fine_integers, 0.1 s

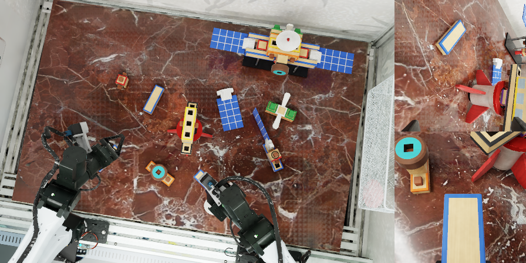R 181 -98 129, 41 54 -73, 81 -58 3, 31. L 268 203 159, 72 -38 -57, 30 -58 76, 69. Camera 126 -62 1361, 17 3 -98, 15 -99 0
18132,-9775,12873,-23693,-12324,-9478,3062,26835,20313,15885,21656,7911,8020,6933

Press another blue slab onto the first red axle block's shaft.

18515,-17153,12944,-24710,-11346,-8999,0,26826,20314,15873,21674,7911,7999,7000
